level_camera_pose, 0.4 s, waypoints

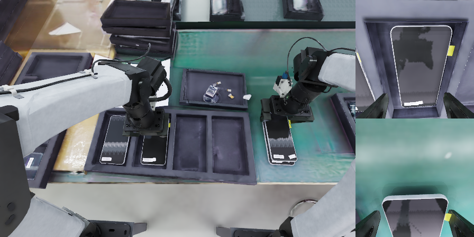R 313 547 284, 0 100 1, 100 0 -6, 92. L -89 516 224, 6 100 -2, 100 -6 -5, 74. Camera 572, -1 88 47, 100 2 0
R578637321500600501600500494092 L478629306506600498600494495074

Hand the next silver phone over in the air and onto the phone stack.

L480633315506600498600494493073
